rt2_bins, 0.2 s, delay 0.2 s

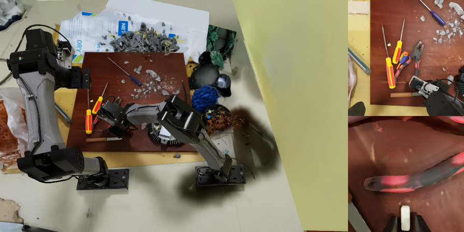R 232 210 17, 21 38 -90, 87 -49 0, 22. L 275 292 321, 48 0 -88, 1 -100 1, 92. Camera -190 -28 888, 49 -3 -87, -4 -100 2

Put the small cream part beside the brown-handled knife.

0 124 121 146 127 128 128 188 128 128 128 128 128 128 0
